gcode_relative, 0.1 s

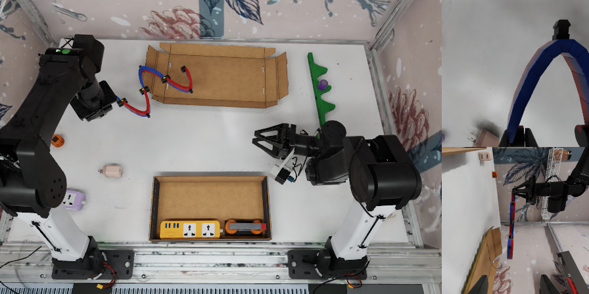R 316 -121 121, 17 99 0, 1 0 100, 47. L 385 307 123, 9 14 -99, 60 -80 -5, 13. Camera -12 -4 847, 38 -2 -92, 0 -100 2

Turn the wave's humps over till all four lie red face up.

T1 G91 G1 X0.0 Y0.0 Z0.0 A0.0 B0.0 C0.0 S47.7
T2 G91 G1 X-1.6 Y-5.7 Z0.1 A0.0 B0.1 C-3.9 S0.0
